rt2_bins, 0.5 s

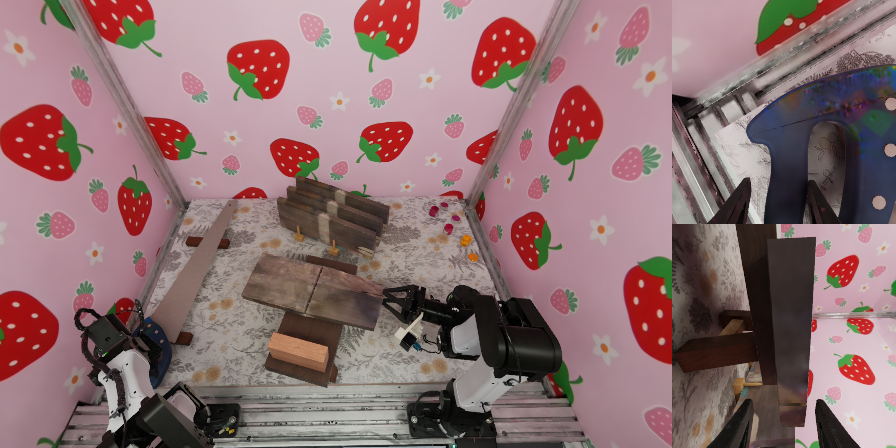R 255 -164 143, 33 94 -1, 3 0 100, 47. L 122 478 58, 21 44 -87, 86 -51 -4, 41. Camera -122 -29 871, 66 0 -75, 0 -100 0

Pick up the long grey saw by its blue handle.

0 134 148 128 127 127 142 134 132 135 96 128 128 129 154
